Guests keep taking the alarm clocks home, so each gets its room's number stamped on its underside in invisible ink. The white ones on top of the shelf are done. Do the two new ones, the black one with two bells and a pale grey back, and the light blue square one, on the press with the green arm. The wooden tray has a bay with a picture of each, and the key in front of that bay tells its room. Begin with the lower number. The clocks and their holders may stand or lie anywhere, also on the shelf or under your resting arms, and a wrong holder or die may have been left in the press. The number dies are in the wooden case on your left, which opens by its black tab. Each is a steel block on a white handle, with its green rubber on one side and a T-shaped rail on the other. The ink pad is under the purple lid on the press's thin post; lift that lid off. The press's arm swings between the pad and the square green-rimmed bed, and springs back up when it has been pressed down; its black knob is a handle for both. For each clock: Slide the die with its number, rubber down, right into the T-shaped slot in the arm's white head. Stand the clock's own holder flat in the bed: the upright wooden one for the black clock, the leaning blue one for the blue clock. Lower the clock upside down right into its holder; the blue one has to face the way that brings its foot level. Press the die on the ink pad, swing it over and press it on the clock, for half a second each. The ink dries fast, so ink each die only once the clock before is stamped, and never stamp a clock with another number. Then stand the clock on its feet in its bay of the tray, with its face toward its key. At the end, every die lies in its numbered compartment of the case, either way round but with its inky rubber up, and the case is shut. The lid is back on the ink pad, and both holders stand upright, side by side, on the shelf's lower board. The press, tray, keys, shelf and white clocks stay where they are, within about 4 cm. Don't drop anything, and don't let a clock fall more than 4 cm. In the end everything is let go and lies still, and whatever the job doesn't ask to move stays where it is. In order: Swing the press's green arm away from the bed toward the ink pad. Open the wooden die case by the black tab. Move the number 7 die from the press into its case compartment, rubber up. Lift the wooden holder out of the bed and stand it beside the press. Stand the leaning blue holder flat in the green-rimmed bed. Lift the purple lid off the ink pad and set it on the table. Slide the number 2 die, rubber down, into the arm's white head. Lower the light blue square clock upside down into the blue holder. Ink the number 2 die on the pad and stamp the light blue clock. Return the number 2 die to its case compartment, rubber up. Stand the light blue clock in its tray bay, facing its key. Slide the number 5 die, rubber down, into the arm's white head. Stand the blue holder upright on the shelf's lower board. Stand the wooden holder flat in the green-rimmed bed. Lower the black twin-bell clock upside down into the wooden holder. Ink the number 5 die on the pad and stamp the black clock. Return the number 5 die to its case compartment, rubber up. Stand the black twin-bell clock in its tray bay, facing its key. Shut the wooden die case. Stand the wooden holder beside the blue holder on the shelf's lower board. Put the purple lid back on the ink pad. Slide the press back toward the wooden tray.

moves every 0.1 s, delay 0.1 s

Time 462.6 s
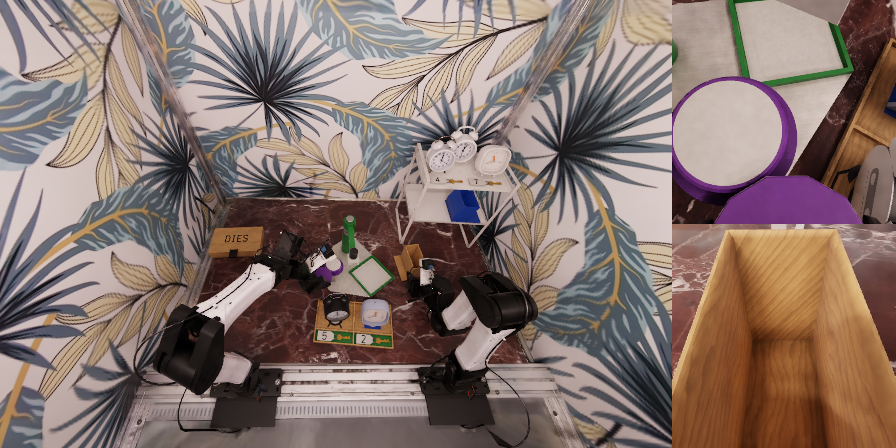C552 R585716363485543589599501517053 L495691340565573522541491409066

L513481534516498497490
L513481534516498497490
L513481534516498497490
L513480534516498497490
L513480534516498497490
L513481534516498497490
L512480534516498496490
L512481534516498496490
R500490499 L515481536516498495490
R500479499 L517481537517498493490
R500469500 L519482539518499491490
R499463502 L520482539518499490490
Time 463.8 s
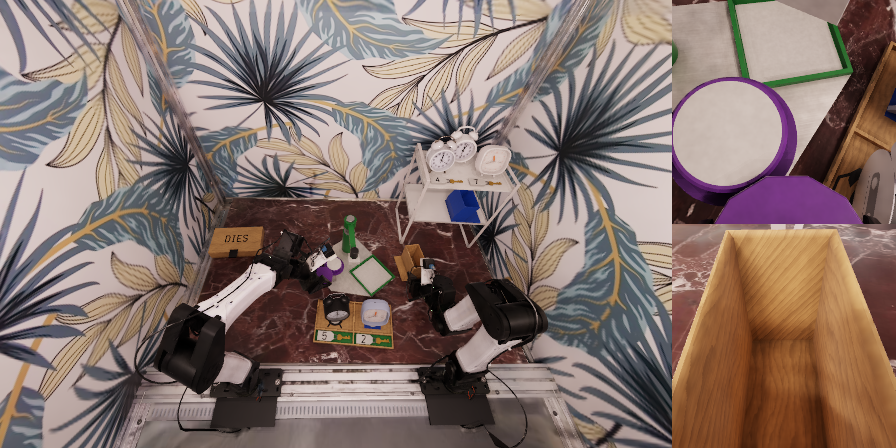C552 R585712362485545588599501516053 L496691341566572522541490409066

R500459504 L520483539518499489490
R502457504501501500490 L519483537518499488490
R502469504 L517483535517499490490
R505468505 L515484533516498492490
R507466505500503500490 L513485532515498493490
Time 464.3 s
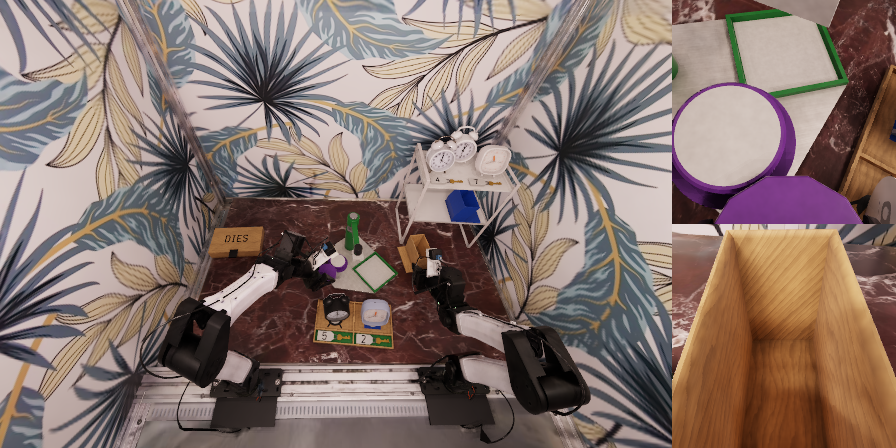C552 R586699362485545588599501516053 L499692344572565524540491409066

R507458506503503500490 L512486531515498493490
R510447510507505501490 L511488530515498494490
R514448510506506500490 L510490529514498495490
R516450509505507500490 L509491528514498496490
R518446510506508501490 L508491527513497497490
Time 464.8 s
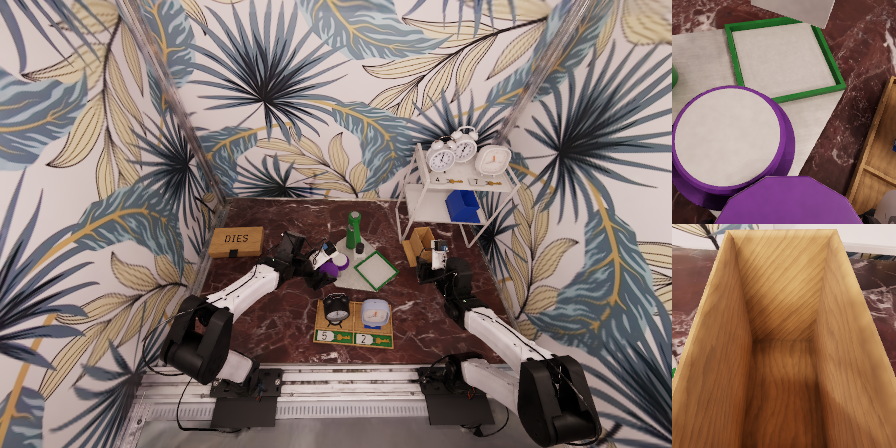C552 R588686364488545588599501513053 L501692345574562525539491408066

R519444510507509501490 L507491526512497497490
R519448509507509501490 L506491526512497498490
R520451509508509501490 L506491526512497498490
R520456509508509501490 L506491525512497498490
R519459509509509501490 L505491525512497498490
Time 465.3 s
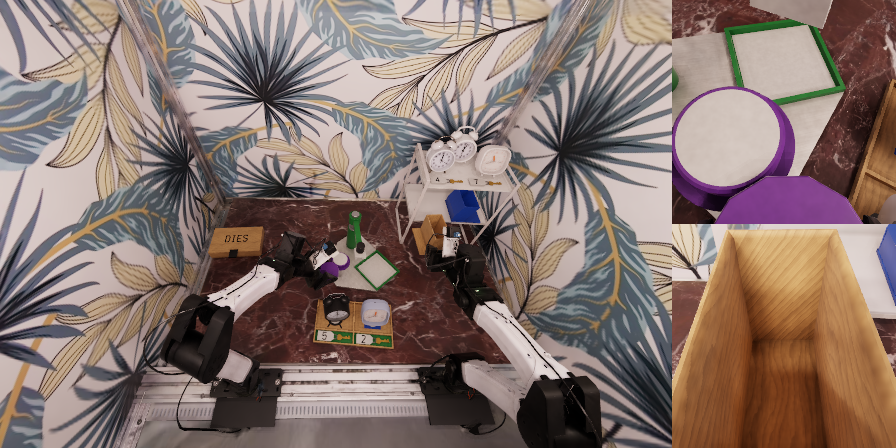C552 R594673366495544590600500505053 L501692345575561526538492408066

R514465508509507501490 L505491525512497498490
R510470506509505501490 L508490526511497499490
R507475506508504501490 L510491526511497499490
R506474506509503501490 L512490527511497499490
R506473507509503501490 L514490528511497499490
